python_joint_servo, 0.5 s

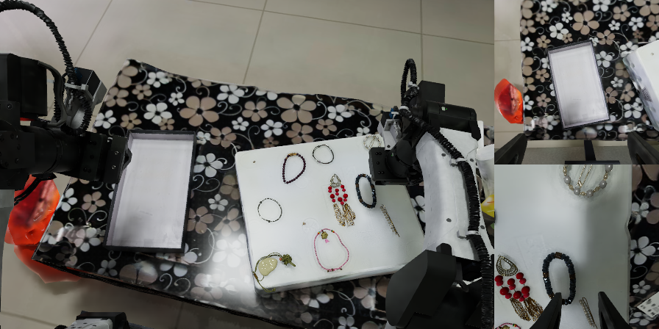R joints 0 119 112 -78 -1 -12, 420 -229 148, 9 1 -100, 21 -98 1, 36. L joints 13 76 99 -84 6 12, 274 274 322, 49 1 -87, -1 -100 -2, 94. Camera 63 -19 812, 44 10 -89, 22 -97 0
right.servo_j([-0.006, 2.073, 1.959, -1.364, -0.009, -0.218])
right.gripper.move(0.036)
left.servo_j([0.224, 1.333, 1.731, -1.466, 0.103, 0.215])
left.gripper.move(0.094)

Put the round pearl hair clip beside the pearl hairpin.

right.servo_j([0.017, 2.323, 2.393, -1.428, -0.018, -0.054])
right.gripper.move(0.070)
